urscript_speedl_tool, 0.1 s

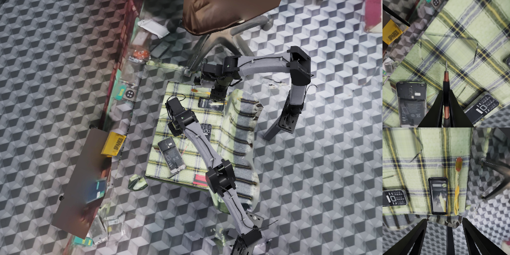R 113 1200 535, -14 99 1, 21 2 98, 68. L -51 1241 391, -12 97 20, 85 0 53, 11. Camera 1296, 0 95 30, 100 0 0

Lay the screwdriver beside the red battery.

speedl(in_tool([0.000, 0.000, 0.000, 0.00, 0.00, 0.00]), a=5) # right
rq_move(67) # right
speedl(in_tool([0.000, 0.000, 0.000, -0.01, 0.01, 0.02]), a=5) # left
rq_move(255) # left
